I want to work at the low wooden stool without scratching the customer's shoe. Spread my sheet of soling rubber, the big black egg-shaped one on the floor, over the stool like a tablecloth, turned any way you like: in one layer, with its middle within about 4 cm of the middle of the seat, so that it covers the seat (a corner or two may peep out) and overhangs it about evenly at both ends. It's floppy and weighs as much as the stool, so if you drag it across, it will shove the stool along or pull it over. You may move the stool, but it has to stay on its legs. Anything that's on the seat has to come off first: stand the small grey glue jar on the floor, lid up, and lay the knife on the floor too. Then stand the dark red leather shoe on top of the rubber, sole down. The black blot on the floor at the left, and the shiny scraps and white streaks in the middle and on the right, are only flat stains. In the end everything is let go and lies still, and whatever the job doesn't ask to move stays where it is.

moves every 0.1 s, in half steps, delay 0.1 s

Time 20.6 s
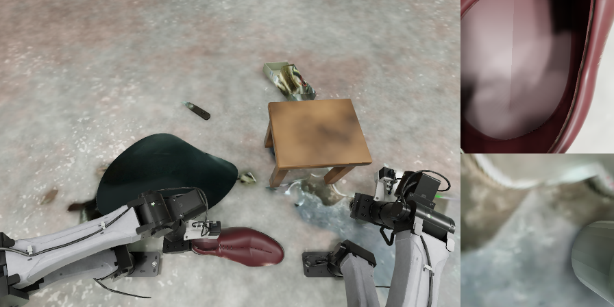C565 R597671286509594533596501471066 L473681268511598482513480403042

R428470503508512507500 L428494529512472493500
R430470508506512508495 L432490532507472490500
R435470514506514508495 L434488534505476488500
R437472520506516508495 L436486534505478486500
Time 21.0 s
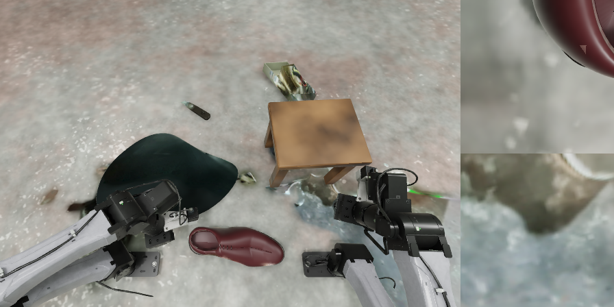C565 R583666286503592538597506478062 L459682276514599492535487407042

R438476526504514506500 L440484530505482484500
R436480528504514502500 L444482530507482480500
R434478530506514500500 L446480527507484478500
R430478532508514499500 L452478527508486475500
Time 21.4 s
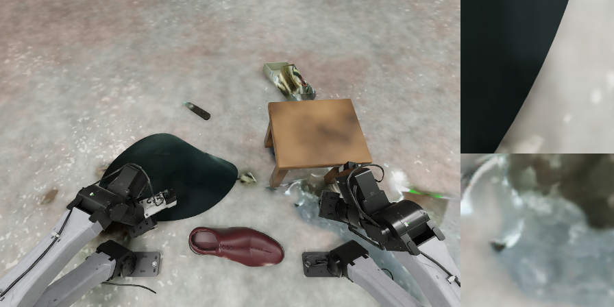C565 R572663288500593538598508481059 L446682284515599498553490416042

R430476536512514499500 L460476529510488471500
R426478539514514497494 L464478532512488471500
R422478539516512497494 L466476538516488471500
R416480541520512497495 L467476548518488473500
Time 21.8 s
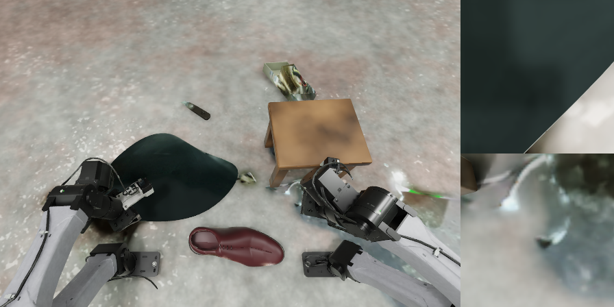C565 R558661290502593538598505483054 L430683289518598502570488430042

R416482541522510497500 L466474560524486474500
R416486541524510496500 L459470575531486478500
R415488543524510496500 L453468585537484482500
R413498544522510497495 L447466587539482484500
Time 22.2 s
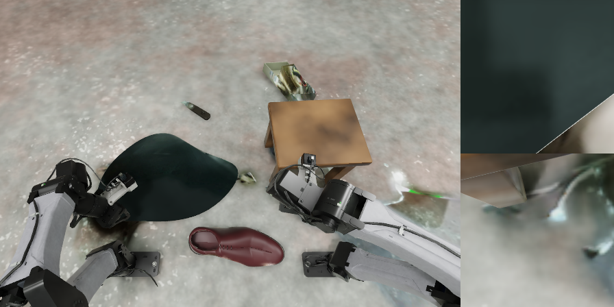C565 R545660293505590543599502483053 L419685293524597502580482443042

R412504542522510497495 L444466590539482486500
R414514541520510499500 L440466590539480486500
R414520541520510501500 L438466592539480486500
R419530543518510505500 L436464592539478488500
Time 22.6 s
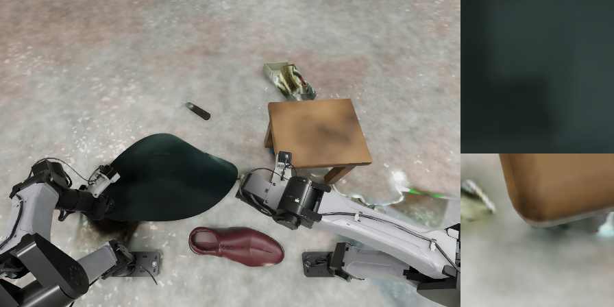C565 R532662297509588547598500481048 L407686299527596511588481456042

R419536545516510507500 L434462594539478488500
R423544547513510509500 L430460593541476487500
R423550549511510511500 L428460593541472487500
R429556547509510515500 L428460591539472488500
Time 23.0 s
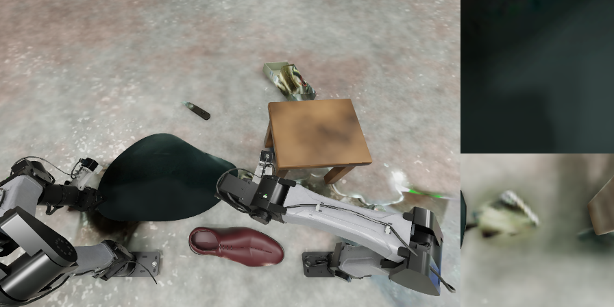C565 R522669302509586549598503478048 L395687306528594520593479468042

R437556546507508518500 L433458588537474490500
R448544537507506516500 L449456577536480492500
R460544535505506514500 L466454566534486494500
R470548528501506510500 L478454558532492494500
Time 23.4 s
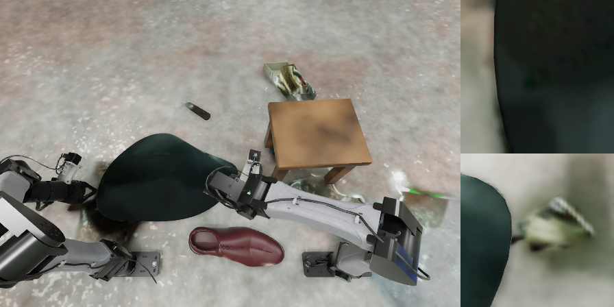C565 R514674307503585552597511476048 L386688311527592527595479479042

R475552524499506508500 L481454555532494494500
R481552519498506506500 L483454553530496494500
R485550515498504506500 L485454551530496496500
R491546513 L487454549530498496500
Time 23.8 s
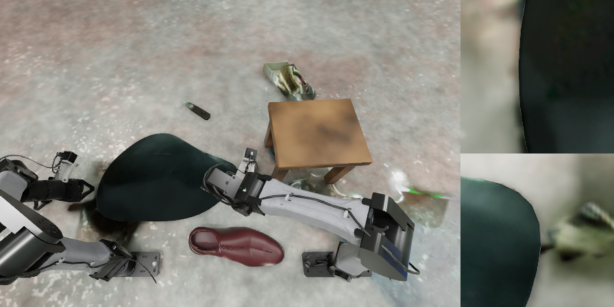C565 R510677309500585552596516475048 L384688313527592529596478482042

R493546512 L489454545528500496500
R493546512498504500500 L491454545528500496500
R493548510496504500500 L493454545528500496500
R495548510 L495454542528502496500
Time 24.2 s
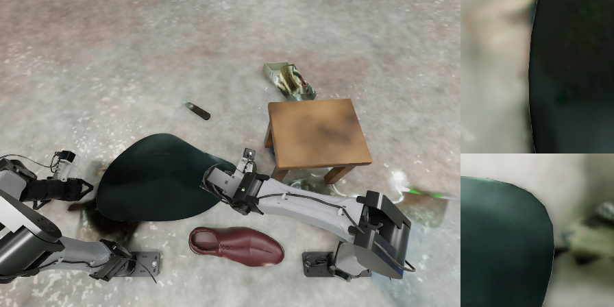C565 R508680311497585553595519474048 L383688313526592530596478483042

R499542508 L495454542528502496500
R502538506 L498458538526502496500
R504534504 L504468528520502497500
R506534504 L509478519516502497500
